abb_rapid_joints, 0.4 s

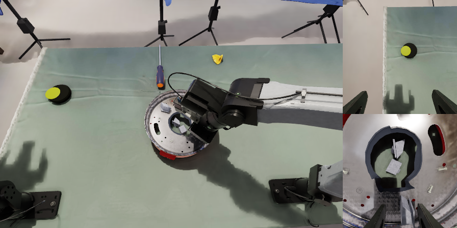R joints 61 103 75 -50 6 9, 195 -105 73, 19 13 -97, 78 -62 7, 46. L joints 13 78 99 -84 7 11, 282 467 301, 47 -2 -88, -1 -100 2, 92. Camera -9 12 589, 45 -5 -89, -5 -100 3
T_ROB_R: MoveAbsJ [61.3,103.2,75.4,-50.4,5.8,8.5], vmax, fine, tool0;
T_ROB_R: g_MoveTo 46.0;
T_ROB_L: MoveAbsJ [12.9,78.2,99.0,-83.6,7.1,11.4], vmax, fine, tool0;
T_ROB_L: g_MoveTo 92.2;

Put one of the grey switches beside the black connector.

T_ROB_R: MoveAbsJ [59.9,102.3,71.0,-49.0,5.4,7.6], vmax, fine, tool0;
T_ROB_R: g_MoveTo 45.7;
